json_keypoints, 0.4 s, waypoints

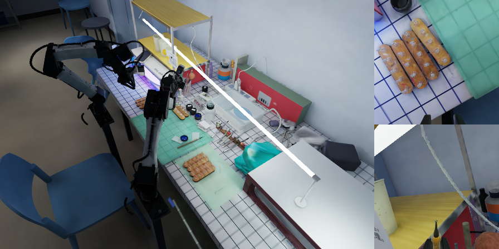R 475 183 192, 81 54 23, 58 -76 -30, 7. L 195 236 170, 35 -21 -91, -51 -86 0, 19. Camera -133 -806 907, 39 60 -70, 84 -55 -1
{"right": {"points": [378.0, 118.5, 163.9, 467.6, 192.9, 195.7, 483.3, 172.6, 187.7]}, "left": {"points": [152.9, 261.5, 279.1, 185.5, 219.5, 169.8, 205.4, 253.2, 169.8]}}

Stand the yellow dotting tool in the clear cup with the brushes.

{"right": {"points": [395.3, 121.6, 148.2, 484.7, 201.7, 156.8, 496.6, 186.6, 151.5]}, "left": {"points": [152.7, 261.5, 279.0, 185.3, 219.3, 169.7, 205.5, 253.3, 169.8]}}
